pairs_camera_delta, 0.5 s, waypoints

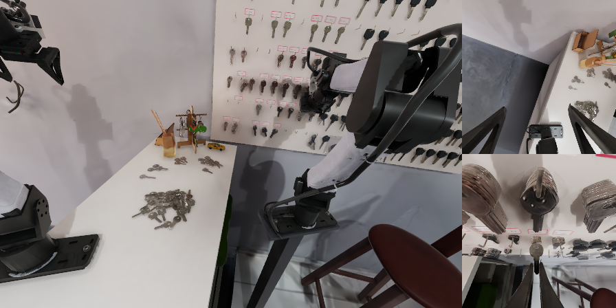R 303 -176 684, 9 6 99, 99 7 -9, 7. L -461 -179 400, -20 52 83, 97 -3 25, 92. Camera 415, 11 -85 -52

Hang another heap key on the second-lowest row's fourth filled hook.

R: position x=-1 y=+1 z=+2 rotation rx=+0.3 ry=-0.3 rz=-0.2 grip=-5 | L: position x=+0 y=+0 z=+0
